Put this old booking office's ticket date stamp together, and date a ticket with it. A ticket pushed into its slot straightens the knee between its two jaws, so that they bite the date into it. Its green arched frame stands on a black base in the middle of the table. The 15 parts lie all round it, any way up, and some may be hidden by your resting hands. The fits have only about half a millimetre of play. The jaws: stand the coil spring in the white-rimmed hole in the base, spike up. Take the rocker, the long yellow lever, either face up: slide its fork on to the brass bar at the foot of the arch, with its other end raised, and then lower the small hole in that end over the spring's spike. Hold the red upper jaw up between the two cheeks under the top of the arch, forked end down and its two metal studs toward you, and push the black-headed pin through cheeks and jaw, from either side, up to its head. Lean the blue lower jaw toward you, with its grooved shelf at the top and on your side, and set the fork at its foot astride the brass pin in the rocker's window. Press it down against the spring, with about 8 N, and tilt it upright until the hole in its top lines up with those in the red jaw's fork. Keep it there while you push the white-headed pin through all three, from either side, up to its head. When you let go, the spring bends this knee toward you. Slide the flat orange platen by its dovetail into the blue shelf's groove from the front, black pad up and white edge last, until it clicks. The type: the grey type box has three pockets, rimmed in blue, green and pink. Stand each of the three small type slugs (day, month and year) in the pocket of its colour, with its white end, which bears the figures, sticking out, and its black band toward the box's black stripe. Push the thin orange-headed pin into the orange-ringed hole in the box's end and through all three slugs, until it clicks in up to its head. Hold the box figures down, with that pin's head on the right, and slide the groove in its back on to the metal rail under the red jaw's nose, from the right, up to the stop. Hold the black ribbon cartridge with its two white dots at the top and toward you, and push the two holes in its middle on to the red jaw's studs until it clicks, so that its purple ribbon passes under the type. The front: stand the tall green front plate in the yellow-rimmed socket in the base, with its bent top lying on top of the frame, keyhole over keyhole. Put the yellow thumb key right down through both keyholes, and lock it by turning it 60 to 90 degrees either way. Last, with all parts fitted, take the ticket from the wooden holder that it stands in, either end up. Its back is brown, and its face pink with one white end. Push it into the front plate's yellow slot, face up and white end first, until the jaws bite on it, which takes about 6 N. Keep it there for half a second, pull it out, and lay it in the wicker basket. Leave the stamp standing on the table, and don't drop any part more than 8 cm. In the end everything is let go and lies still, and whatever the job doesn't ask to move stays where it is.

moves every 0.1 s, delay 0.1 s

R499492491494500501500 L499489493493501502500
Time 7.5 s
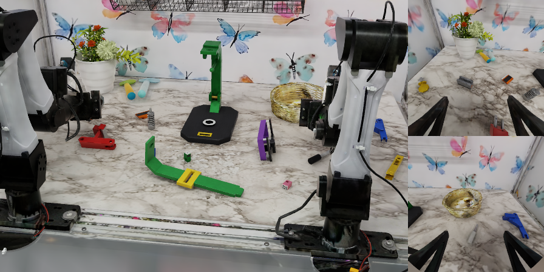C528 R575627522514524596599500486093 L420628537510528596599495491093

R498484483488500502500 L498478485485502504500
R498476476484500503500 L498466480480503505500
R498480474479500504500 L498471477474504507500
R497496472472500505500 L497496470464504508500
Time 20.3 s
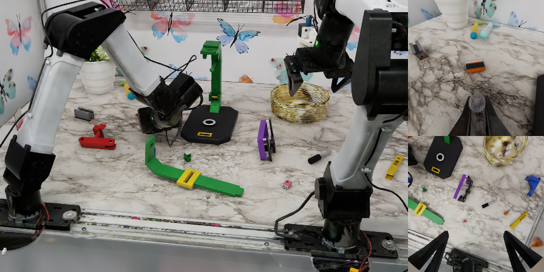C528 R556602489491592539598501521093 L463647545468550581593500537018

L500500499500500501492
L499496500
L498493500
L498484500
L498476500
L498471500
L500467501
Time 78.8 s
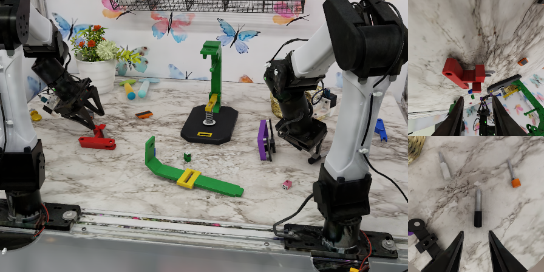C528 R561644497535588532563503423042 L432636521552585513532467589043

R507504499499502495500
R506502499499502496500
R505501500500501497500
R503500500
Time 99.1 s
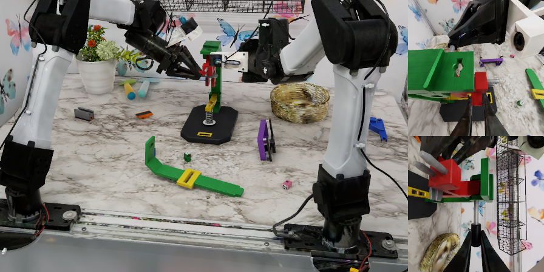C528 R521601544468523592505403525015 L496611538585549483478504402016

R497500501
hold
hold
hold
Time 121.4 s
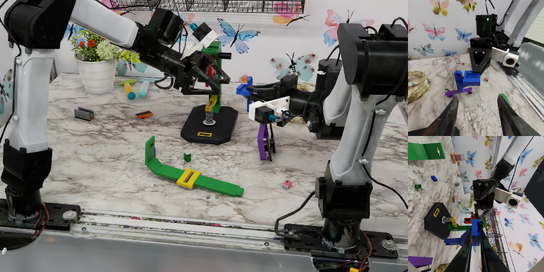C528 R523605498415501552502400505014 L510604503589529465463500407060

R490497496504496500490
R493499498503497500490
R496500499
R497500500
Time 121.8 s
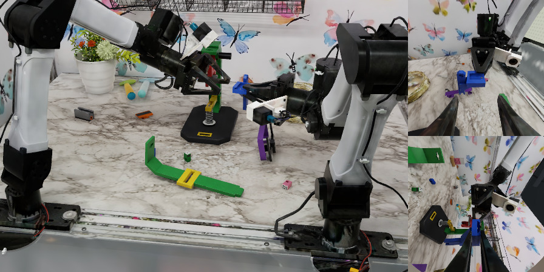C528 R521604496413499549502400502014 L510604503589529465463500407060

R497501500
R497501500
R497501500
hold
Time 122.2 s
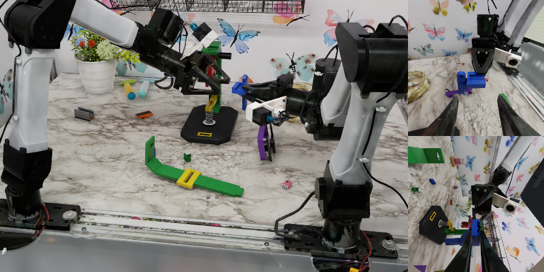C528 R520604497413499549502400502014 L510604503589529465463500407060

hold
hold
hold
hold
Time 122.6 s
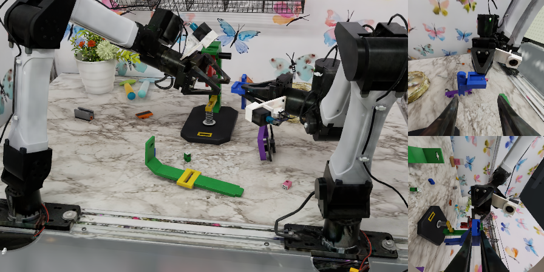C528 R520604496412498548502400500014 L510604503589529465463500407060

hold
L503501499
L506502497500499499500
L509503496
L510504497
L507504499
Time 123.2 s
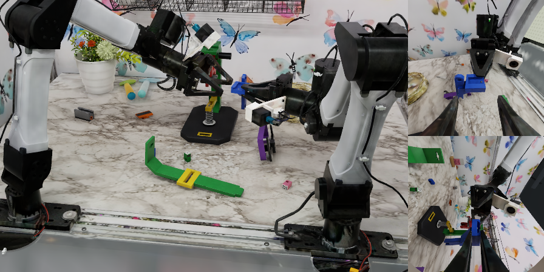C528 R520604496412498548502400500014 L512604502589529465463500407060

L507505501
L507507500
L506508500
L506509500
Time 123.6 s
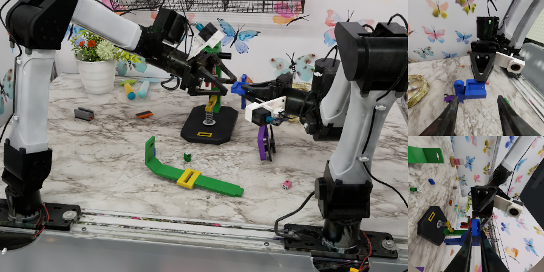C528 R520604496412498548502400500014 L514603501590528465463502407060

L506511500
L505511501
L503511501
L501511502
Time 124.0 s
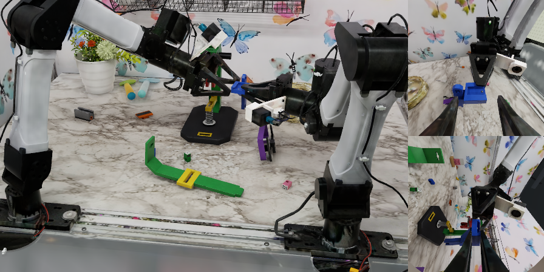C528 R520604496412498548502400500014 L516603500590528465463502407060

L501510502
L501510502
L500511502
L500510502
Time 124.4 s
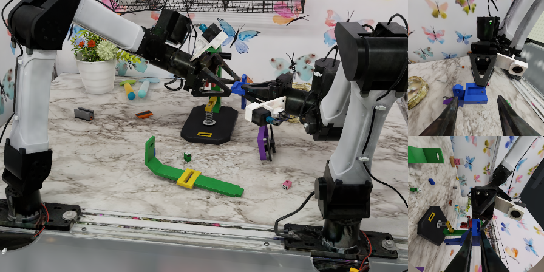C528 R520604496412498548502400500014 L516604501590528466464502407060

L500506501
hold
hold
hold
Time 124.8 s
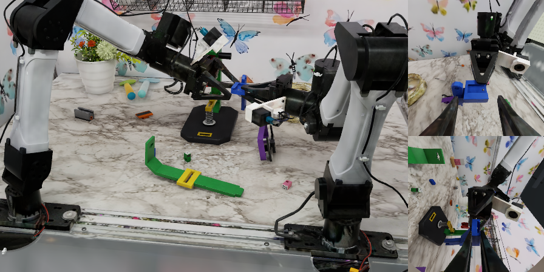C528 R520604497412499548502400501014 L516606501590528466464500407060

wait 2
L500500501500500500463
L500500501500500500463
L500500500500501500481
L500500500500501500490
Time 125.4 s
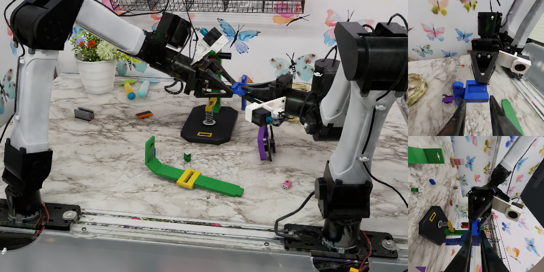C528 R520604497412499548502400502014 L516606501590528466464501407034

L500500500500500500490
L500500500500500500491
R500498499501500500516
R500498499501500500516
R500499499501500500513
L499497500
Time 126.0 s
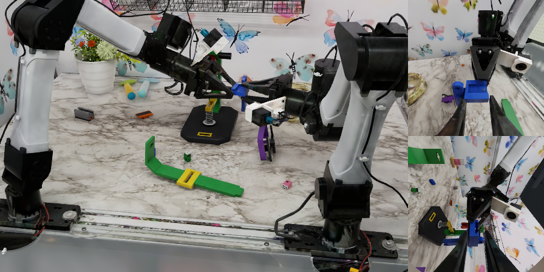C528 R520604496412499548502400501028 L516607501590529466464500407034

L499496499
L499496499
R504501499 L499496499
R506501497 L499496500
R510501496 L499496500
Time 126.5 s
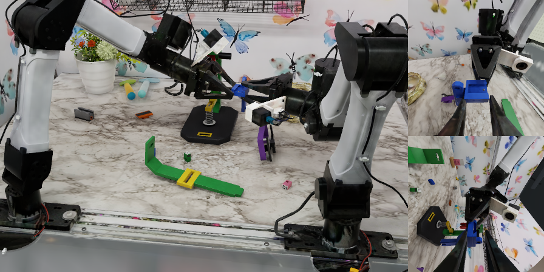C528 R520604496412498548502400500028 L516607501589529466464500407034

R511502495 L499496500
R512502496 L499497499
R511502496 L500497499
R510502495 L500497500
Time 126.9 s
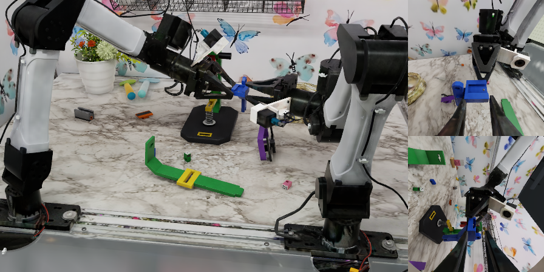C528 R522603495412498548502400499029 L516607501589529465464499407034

R510503495 L499497500
R508503495 L499497500
R506504497 L500498500
R503504499
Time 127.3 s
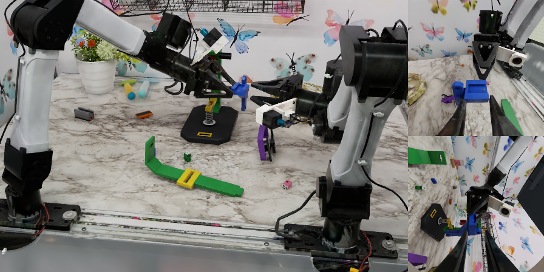C528 R525603493412498548502400498029 L516606501590528466464500407034

R503504500497500501500
R503504501497501501500
R503504501497501501500
R503504501497501500500
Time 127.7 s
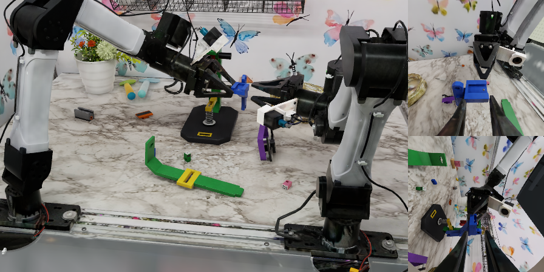C528 R525603493412497547502400498029 L516606501590528466464500407034

R502503501
R501503501
hold
hold
